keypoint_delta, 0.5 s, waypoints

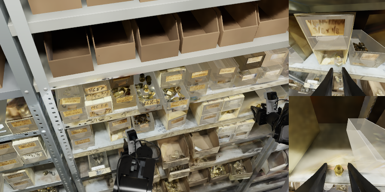R 514 956 807, -25 32 91, 96 0 26, 50. L -63 943 619, -35 21 91, 93 0 36, 23. Camera 979, 0 74 67, 100 0 0

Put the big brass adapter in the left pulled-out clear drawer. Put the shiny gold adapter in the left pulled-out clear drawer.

R502503500507503501499504496 L500500500496501498504501501
